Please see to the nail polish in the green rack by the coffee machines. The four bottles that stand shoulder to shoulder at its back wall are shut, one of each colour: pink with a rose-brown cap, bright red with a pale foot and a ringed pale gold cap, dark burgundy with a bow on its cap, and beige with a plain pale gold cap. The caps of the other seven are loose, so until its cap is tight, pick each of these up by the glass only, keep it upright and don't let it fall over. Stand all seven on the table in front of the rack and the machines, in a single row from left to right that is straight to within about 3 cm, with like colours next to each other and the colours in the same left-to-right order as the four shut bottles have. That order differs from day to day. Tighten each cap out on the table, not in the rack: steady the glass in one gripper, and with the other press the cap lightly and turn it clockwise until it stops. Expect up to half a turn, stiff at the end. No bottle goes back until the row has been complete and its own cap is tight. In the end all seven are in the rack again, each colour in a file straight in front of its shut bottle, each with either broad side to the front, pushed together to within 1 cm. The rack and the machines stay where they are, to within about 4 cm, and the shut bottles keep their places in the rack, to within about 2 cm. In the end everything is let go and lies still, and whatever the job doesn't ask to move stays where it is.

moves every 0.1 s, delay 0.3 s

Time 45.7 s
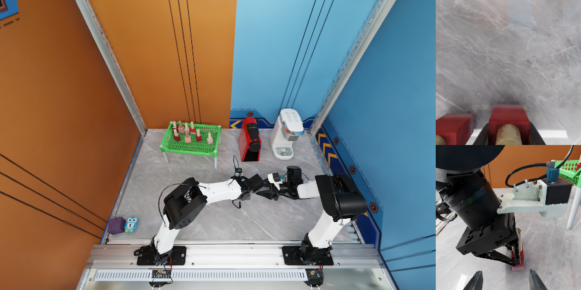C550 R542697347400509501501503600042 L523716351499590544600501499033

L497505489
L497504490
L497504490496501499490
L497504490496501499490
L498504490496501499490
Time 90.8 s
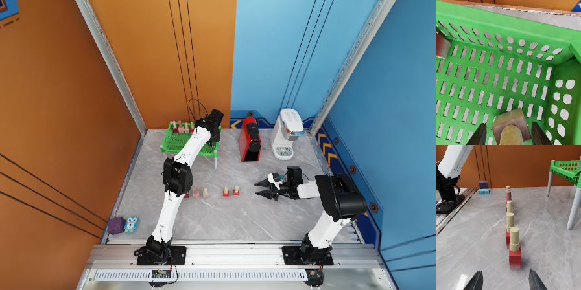C550 R542697347400509501501503600042 L487687418492585551599502511041

L502504498
L501503498
L501502498
L501502498
L501502498499500500460
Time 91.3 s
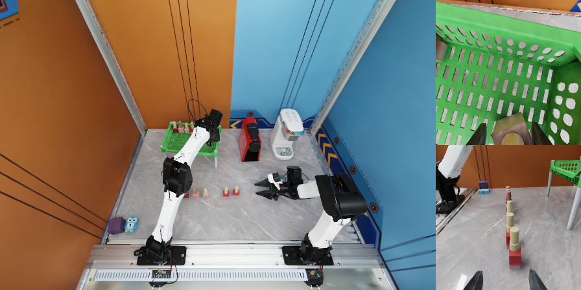C550 R542697347400509501501503600042 L487688419494585552600501510041

L500502498499500500460
L499501498499499501467
L499501498499499501467
L499501498499499501467
R496506501 L498491492
R492511502 L498482485
R489517502 L497470477
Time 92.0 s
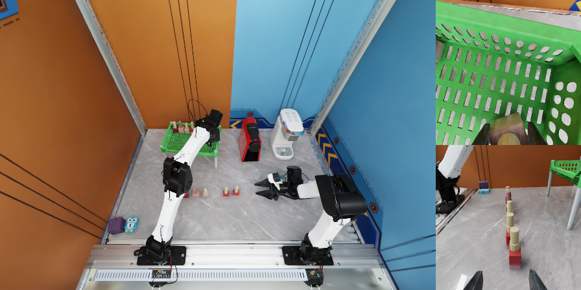C550 R542697347400509501501503600042 L487688418495586551600500509034

R486519503 L496458470
R490511505 L495457472
R491509506503502500500 L494452467503502498490
R491509506503502501500 L492447465506503497490
R490512504 L492444467508504496490
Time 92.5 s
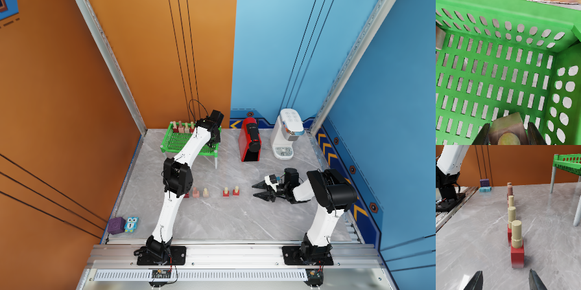C550 R539702347400508499500506600042 L487688414493588547600504508034

R490511503 L496442471513506495490
R491507504503502500500 L498451470513509495490
R491508504503502500500 L498461464512511495490
R493507504 L500464479511508495490
R496504505 L503468479511508495490
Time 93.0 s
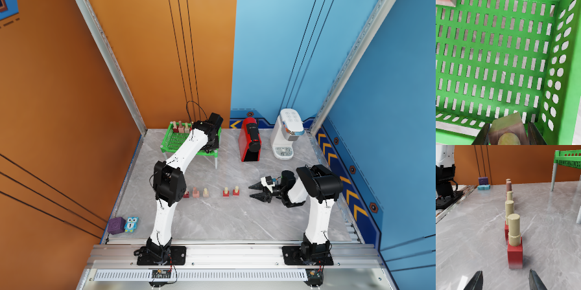C550 R535707348400507499500505600042 L485682397494591542600505502034

R498500506502502500500 L506473478511508495490
R498500505 L505477466510508495490
R498501504 L505470479512506494490
R499502504 L509469483513504493490
R499502503 L511475483513503493490
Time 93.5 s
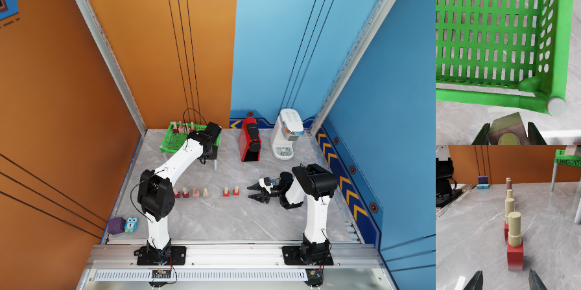C550 R534708348400507499500503600042 L485683382499591541599505490034

R499502502 L512485473511503495490
L509481483511501495490
L509479485512499494490
L510480485513498493490
L510486477512498494490
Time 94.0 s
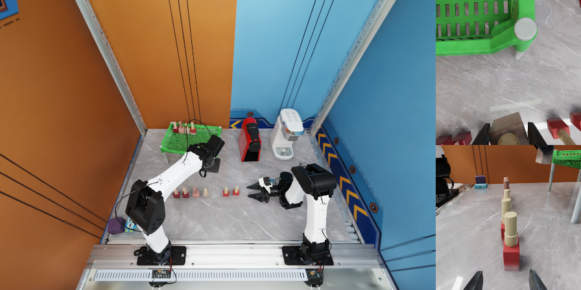C550 R534708349400507501501503600042 L488685369504591540598504481034

L509482486512498493490
L508486490512497493490
L508492491512496493490
L508497486511497493490
L509504491511497493490
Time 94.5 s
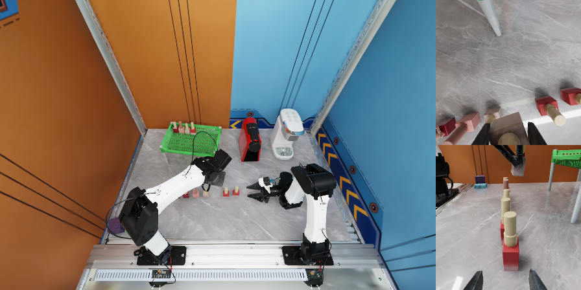C550 R534709349400507501501503600042 L494690356506591540597505474034

L507509500512496491490
L506507508512495491490
L506509513512495491490
L508508517512495491490
L508511517511496491490
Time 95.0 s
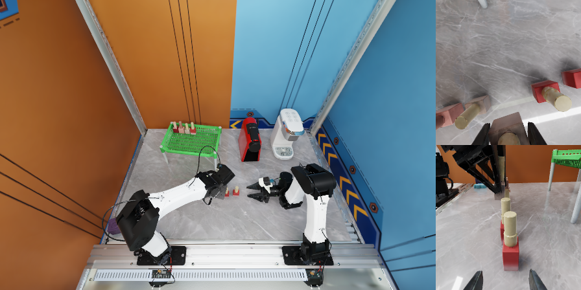C550 R534709349400507501501503600042 L496700347506591540596506472034

L508511516510496493490
L508506517510497493490
L509500518511497492490
L508497517510497493490
L507495516510497493490
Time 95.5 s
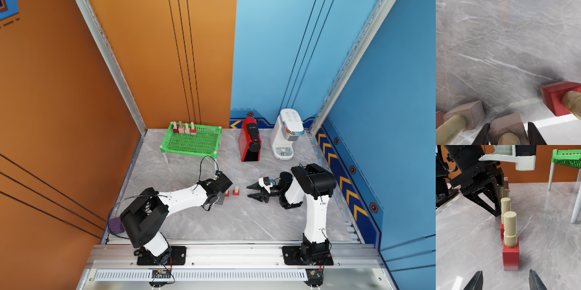C550 R534709349400507501501503600042 L494714346506591542596505474034

L506494514508497495490
L502497511507497496490
L500500509505497497490
L499503506504497498490
L497505504503497499490
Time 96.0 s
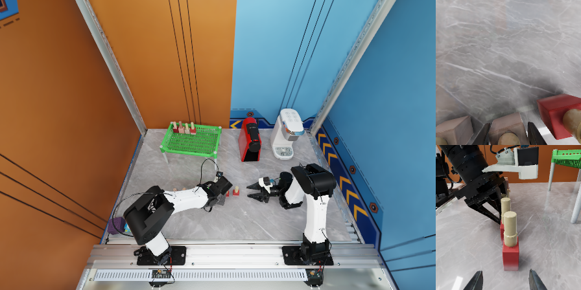C550 R534709349400507501501503600042 L497717348510588546597502475034

L495505502502497500490
L493505500
L492505499
L492505498
L492505498
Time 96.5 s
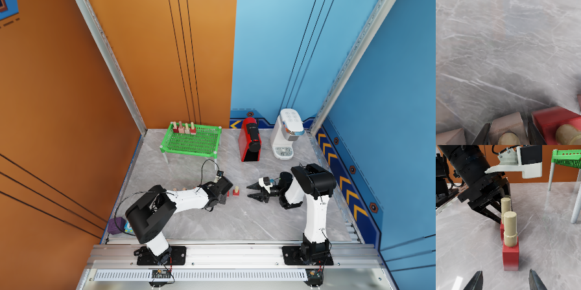C550 R534709349400507501501503600042 L499717351512585551597500476034

L492505498
L492505498
L492505497
L492501497
L491496497
L488496496
L485496496
L485500496
L486505495
L488504496
L488504496
L488505496498499502490
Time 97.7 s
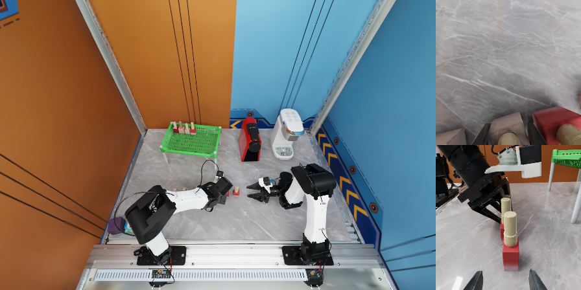C550 R534709349400507501501503600042 L498717351513585551597500476034

L487505496498499502490
L487505495498498502490
L487505495498498502490
L487505496498498502490
L487505495497498502490
L487505495497498502514
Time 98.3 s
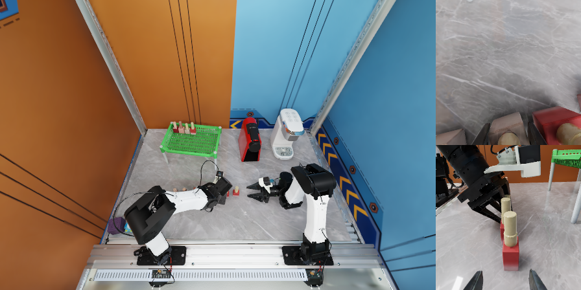C550 R534709349400507501501503600042 L498717351513584552597500476034

L487505495497498502508
L487505496498498502507
L492497502
L498491506503498498500
L499491506503499498500
L500491504503499498500
L502480504503500498500
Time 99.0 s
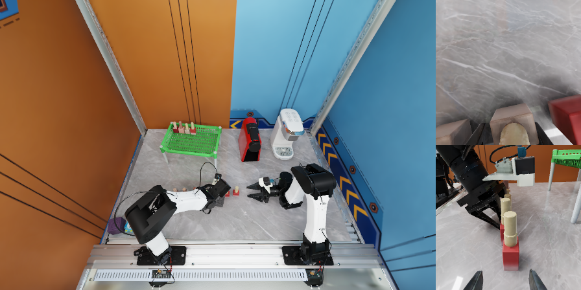C550 R534709349400507501501503600042 L495721348510587548597502476042

L503470503
L503454504
L504442505
L505435504500497499500
L503436501497494500500
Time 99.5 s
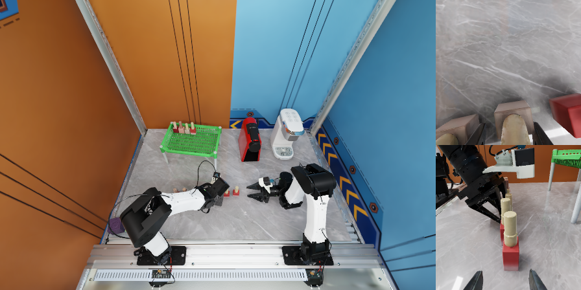C550 R534709349400507501501503600042 L494716348510587549597501477042

L506458497491484499500
L509478494486475498500
L512499492481467497493
L514511490479464497493
L515511489479462495493
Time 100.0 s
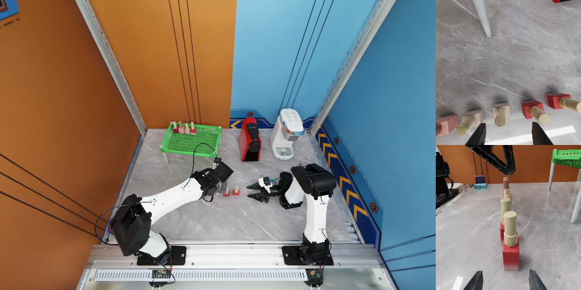C550 R534709349400507501501503600042 L499691352512585550599494485042

L517507489480461493500
L519505490480460492495
L520506489480460493500
L520508488479460493495
L519508486478460494500
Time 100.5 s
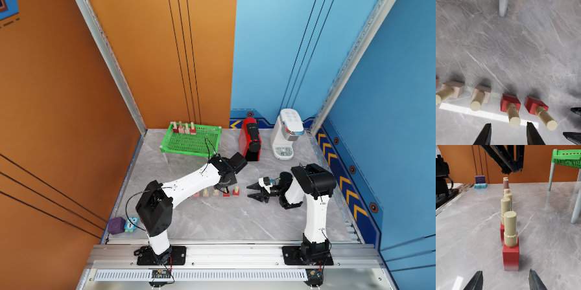C550 R534709349400507501501503600042 L506691353501594534595488530032

L521511486478461494500
L522514487478461494500
L518517488480466496500
L514518488483471497500
L508514489487481499500
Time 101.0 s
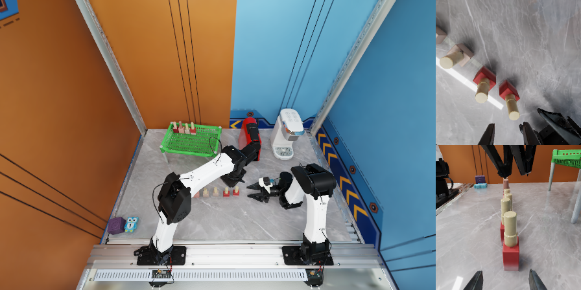C550 R534709349400507501501503600042 L517691353503599514569488571026

L504509491491488500500
L502506494494493501500
L501506496495496502500
L500507496496498502500
L500507497496499502500
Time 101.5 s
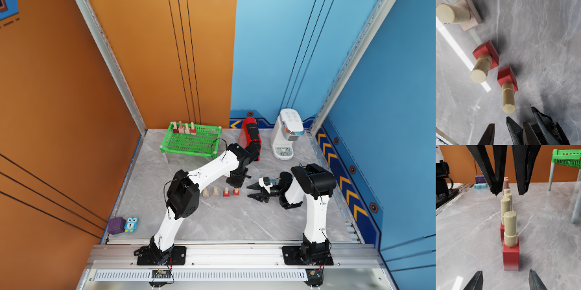C550 R534709349400507501501503600042 L521695351506600502547495588026

L499507497497499502500
L499504497
hold
hold
hold
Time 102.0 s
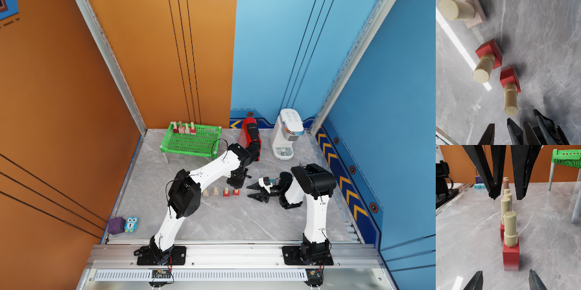C550 R534709349400507501501503600042 L521696350505600499545499589026

hold
R506500500 L501500499502509501500
R511500500 L501501498504518502500
R510499500 L501502497506529503504
R507497500 L500503497509536505500
R503495500 L501503496510541505506
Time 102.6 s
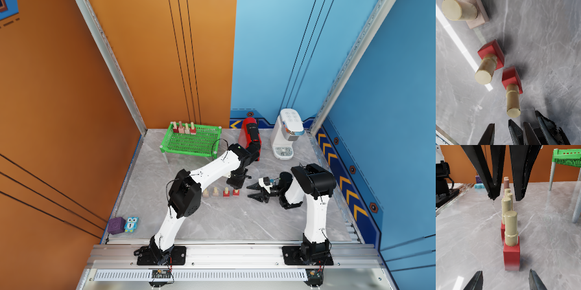C550 R534709349400508500501504600042 L521696350504600498546499589026

R502493500 L501500497512543504500
R501493501503500501500 L502495500513543503506
R501492501503500501500 L502491502514543502500
R501493501503501501500 L503492503514544502505
R501494501 L504492503514544502500
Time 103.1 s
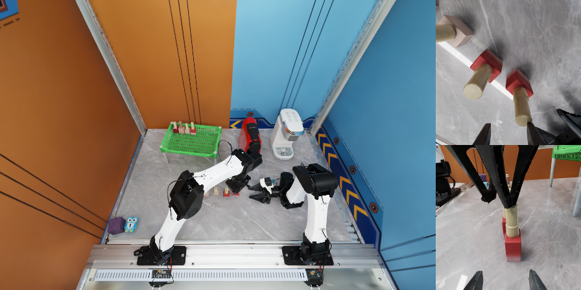C550 R536710349400508500501506600042 L520700347498600502578500563034

R501497500 L504492503514545502506
L506492503515545501500
L506490504514542500505
L508489505514539500500
L509488507512528498500
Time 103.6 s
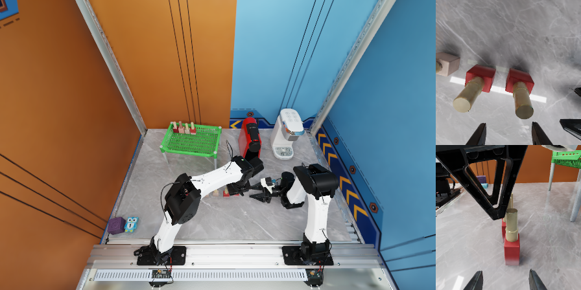C550 R536709349400507501501503600042 L520702345497599512599501517043

L508489507510518498500
L507488506508510497500
L505488505507506497500
L504488504506504497500
L504488504506503497500
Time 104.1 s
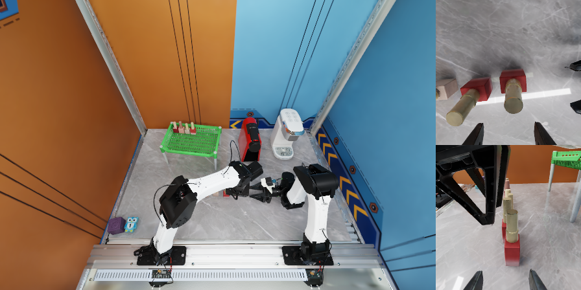C550 R536708349400507501501503600042 L520702344500598518599503483046

L504489503505503497500
L503493502504502498500
L501498501
hold
L500502500
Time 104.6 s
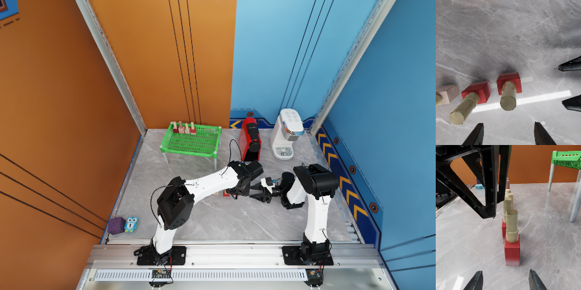C550 R536708349400507501501503600042 L521700345503597523598502479046

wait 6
L500506501499496500500
L501511503499492500500
L502523506499489500500
L503534509499488501500
L502546511499491502500
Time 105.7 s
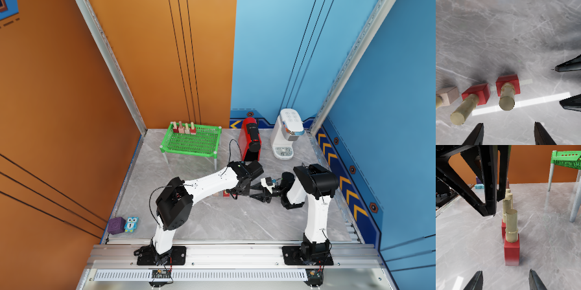C550 R536708349400507501501503600042 L521699345504597525598501478046

L501550512499494502500
L501537510500496501500
L502527512501497499500
L502521513501497499500
L500518510
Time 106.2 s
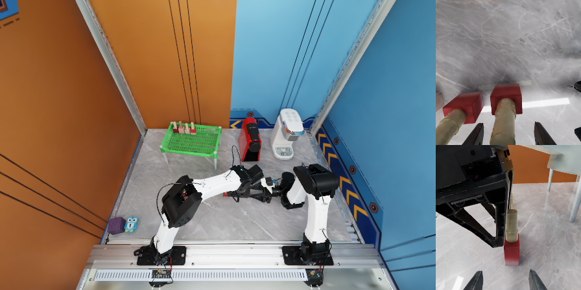C550 R536708349400507501501503600042 L522710346501597524599503486046

L498516507
L497513505
L497512504
L496512504
L496510503
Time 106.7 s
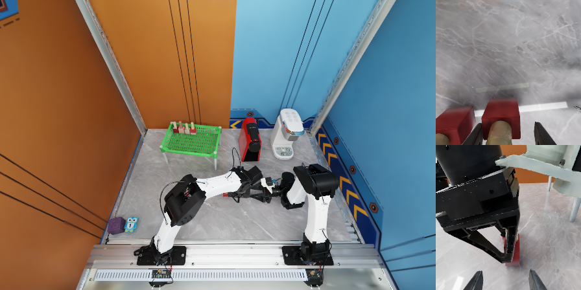C550 R536708349400507501501503600042 L523714349503597526599500487046

L497505502
hold
hold
hold
hold
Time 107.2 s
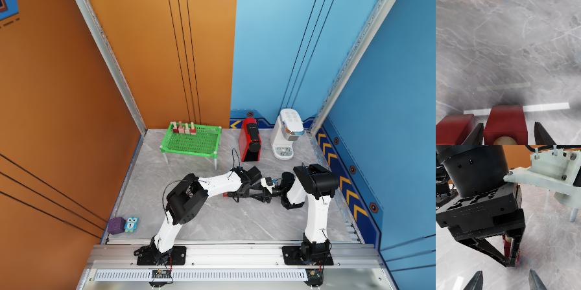C550 R536708349400507501501503600042 L522717350501597525599502488046

L500500500500500500494
L500500500500500500494
hold
hold
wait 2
L500500500500500500460
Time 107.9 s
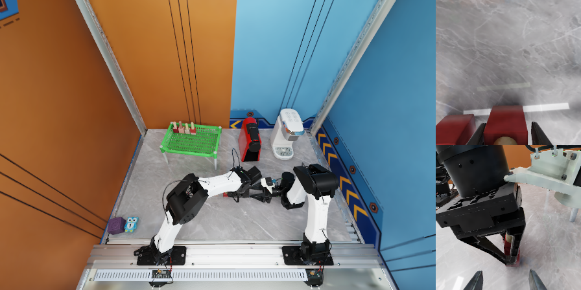C550 R536708349400507501501503600042 L522717350501597525599502489041

L500500500500500500460
L500500499500500500468
L500500499500500500468
L500500499500500500468
L499493497500496500490
L499486494500493500490
